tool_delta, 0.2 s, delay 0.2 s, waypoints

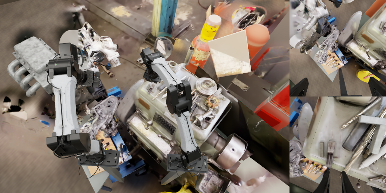R 67 839 620, 11 98 19, 94 -3 -35, 19. L -252 639 470, 4 90 44, 100 -1 -8, 95. Camera 952, 1 85 52, 100 -1 0

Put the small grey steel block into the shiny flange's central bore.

R498475528496497502499
